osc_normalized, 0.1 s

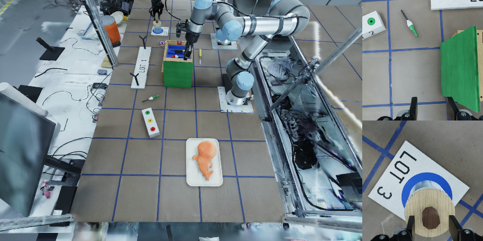R 684 -521 127, 1 0 -100, 82 57 1, 44. L 413 325 371, 22 0 -98, -3 -100 -1, 40. Camera 455 1131 1014, -2 -48 -87, -100 -1 3

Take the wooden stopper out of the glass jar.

[-0.001, 0.000, -0.007, 0.000, 0.000, -0.006, -0.04, 0.000, 0.000, 0.000, 0.000, 0.000, 0.000, 0.06]
